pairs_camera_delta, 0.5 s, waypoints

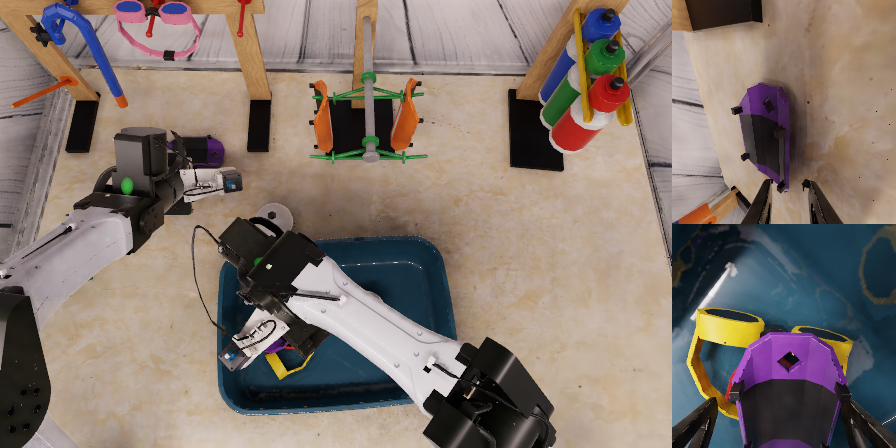R -76 152 707, -12 46 88, -71 -66 25, 93. L -268 -93 793, -1 -35 94, 1 94 35, 28. Camera 754, 0 -34 -94

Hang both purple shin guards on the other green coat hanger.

R: position x=-1 y=-1 z=+8 rotation rx=+0.6 ry=+0.2 rz=+0.3 grip=+1 | L: position x=+0 y=-9 z=+13 rotation rx=+0.6 ry=-0.2 rz=+0.3 grip=+1
